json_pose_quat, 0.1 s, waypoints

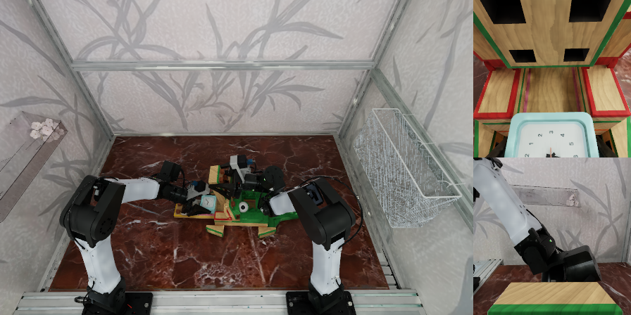R 317 17 244, 4 98 17, 100 -4 0, 63. L 318 48 74, -5 -87 -48, -100 6 0, 60. Camera -130 -57 876, 64 0 -77, 0 -100 -1
{"right": {"position": [0.317, 0.017, 0.244], "rotation": [0.531, -0.464, -0.445, -0.552], "gripper": 0.063}, "left": {"position": [0.318, 0.048, 0.074], "rotation": [0.368, 0.590, -0.627, 0.350], "gripper": 0.060}}

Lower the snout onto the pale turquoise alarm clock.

{"right": {"position": [0.316, 0.017, 0.244], "rotation": [0.530, -0.464, -0.444, -0.553], "gripper": 0.061}, "left": {"position": [0.318, 0.043, 0.067], "rotation": [0.360, 0.596, -0.629, 0.346], "gripper": 0.019}}
